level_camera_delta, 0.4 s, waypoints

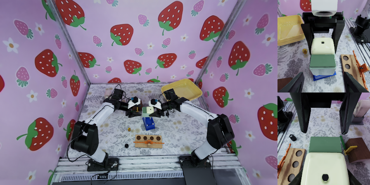R 85 723 424, -85 53 -3, -3 1 100, 55. L 4 698 421, 91 42 0, 0 0 -100, 68. Camera 911, 0 77 64, 100 0 0

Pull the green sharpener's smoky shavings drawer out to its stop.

R501500500500500500490 L530496504500497497501
